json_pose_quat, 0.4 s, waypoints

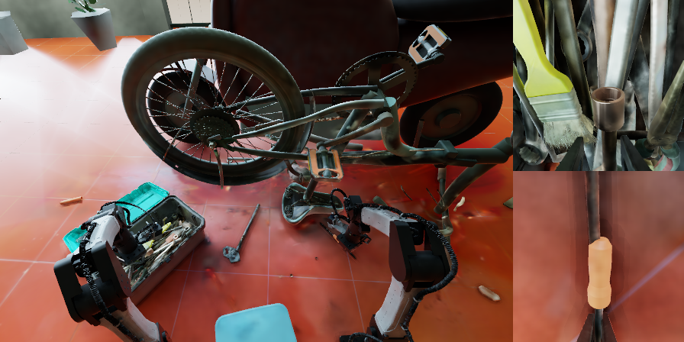R 317 -323 14, -3 1 -100, 50 -86 -2, 6. L 289 461 72, -1 0 -100, -73 -68 1, 32. Camera -79 33 887, 69 -1 -72, -4 -100 -2
{"right": {"position": [0.317, -0.323, 0.014], "rotation": [0.007, -0.965, -0.261, 0.014], "gripper": 0.006}, "left": {"position": [0.289, 0.461, 0.072], "rotation": [0.004, 0.917, -0.400, -0.003], "gripper": 0.032}}

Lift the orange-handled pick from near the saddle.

{"right": {"position": [0.307, -0.324, 0.024], "rotation": [0.013, -0.966, -0.259, 0.011], "gripper": 0.000}}
